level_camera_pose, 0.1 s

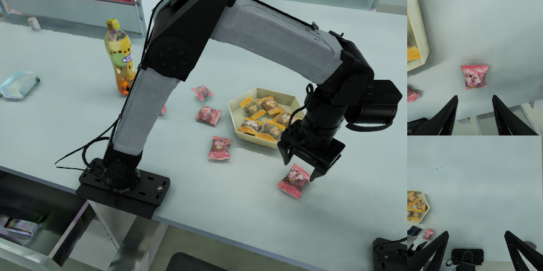R 533 244 401, 14 89 43, 95 0 -30, 95. L 201 483 352, -3 100 -2, 71 1 -71, 58. Camera 551, -1 73 68, 100 1 0
R633561350514589543595500470095 L550621338497600498571501429058

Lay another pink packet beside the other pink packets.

L551622339499600500574500433060
